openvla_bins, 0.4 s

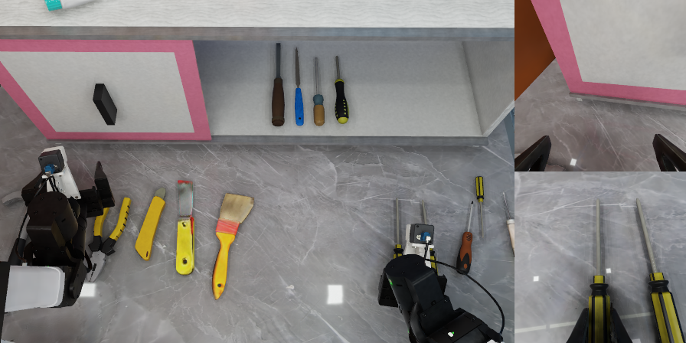R 260 172 864, 8 -29 95, 99 11 -5, 20. L -342 2 876, -21 -69 69, 98 -15 15, 96. Camera 879, -1 -42 -91

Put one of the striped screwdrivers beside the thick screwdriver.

126 104 99 127 127 127 2 128 128 128 128 128 128 255
